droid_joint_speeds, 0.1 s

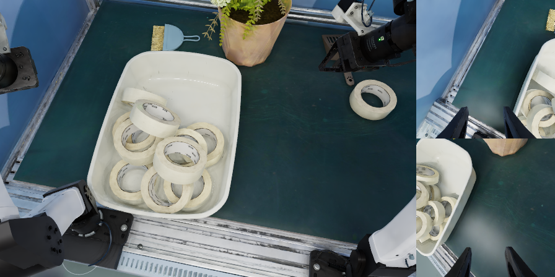R joints 9 103 106 -77 -28 -16, 365 -171 249, 17 50 -85, 51 -78 -36, 38. L joints 32 57 74 -73 0 5, 192 426 283, 49 30 -82, 47 -88 -5, 42. Camera -117 -1 746, 47 9 -88, 19 -98 0

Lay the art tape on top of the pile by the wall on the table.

[0.25, 0.06, 0.14, -0.03, -0.27, -0.10, 0.59, 0.02, -0.03, 0.00, -0.01, 0.00, 0.02, 0.56]
